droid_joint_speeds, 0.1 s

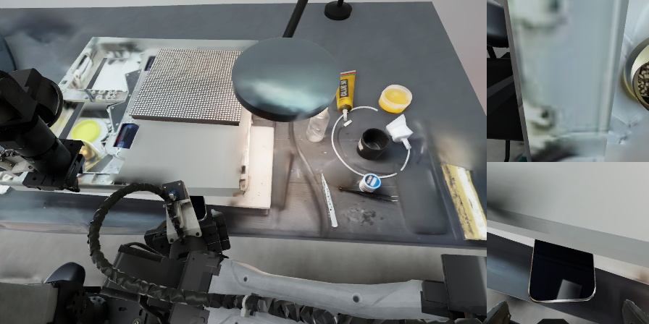R joints 82 120 81 -22 41 54, 177 146 67, 70 27 -67, 31 -95 -6, 89. L joints 14 90 60 -63 -9 -78, 238 395 78, -8 13 -99, 100 3 -8, 19. Camera 50 9 549, 47 8 -88, 7 -100 -5

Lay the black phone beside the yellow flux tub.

[-0.01, 0.00, -0.07, 0.02, -0.01, 0.01, 0.03, 0.00, 0.00, 0.00, 0.00, 0.00, 0.00, 1.00]
